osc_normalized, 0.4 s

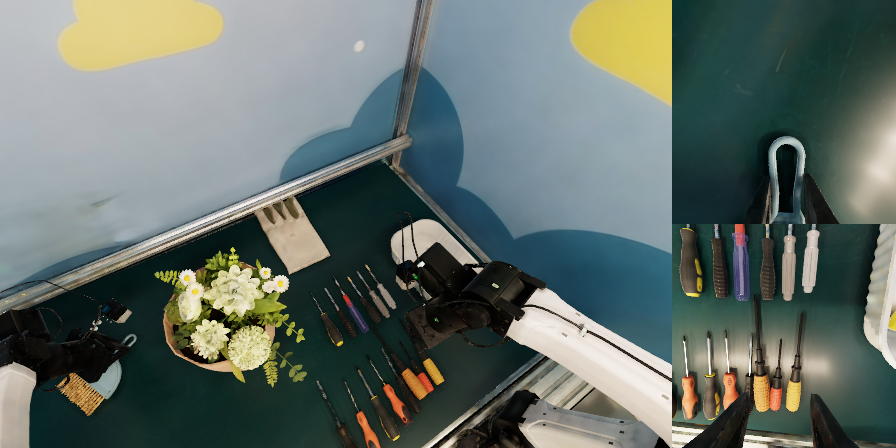R 237 -247 135, 18 7 -98, 0 -100 -7, 46. L 552 336 20, 24 -35 -90, -85 -53 -2, 22. Camera 155 2 762, 50 -29 -82, -50 -87 1

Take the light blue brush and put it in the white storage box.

[-0.069, 0.240, 0.236, 0.381, 0.056, 0.058, 0.00, -0.290, -0.132, 0.733, -0.085, -0.299, -0.184, 0.76]
